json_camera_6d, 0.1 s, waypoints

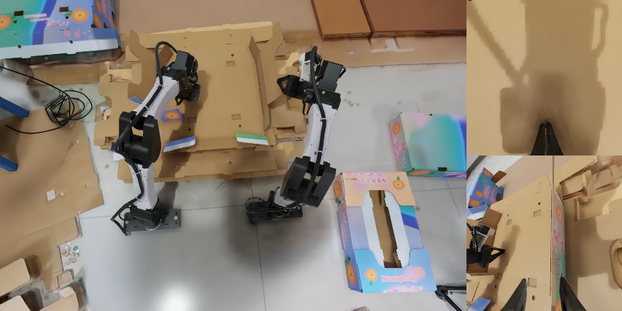R 173 -250 900, -49 -46 74, 82 5 58, 32. L -171 -241 1058, 7 0 100, 97 25 -7, 0. Camera 1017, 3 -36 -93
{"right": {"position": [0.173, -0.250, 0.900], "rotation": [0.303, -0.887, -0.347, 0.816, 0.053, 0.576], "gripper": 0.032}, "left": {"position": [-0.171, -0.241, 1.058], "rotation": [0.250, -0.968, -0.017, 0.965, 0.251, -0.070], "gripper": 0.000}}

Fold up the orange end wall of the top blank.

{"right": {"position": [0.193, -0.235, 0.884], "rotation": [0.308, -0.884, -0.350, 0.845, 0.085, 0.528], "gripper": 0.032}, "left": {"position": [-0.169, -0.237, 1.062], "rotation": [0.251, -0.968, 0.010, 0.966, 0.250, -0.068], "gripper": 0.000}}
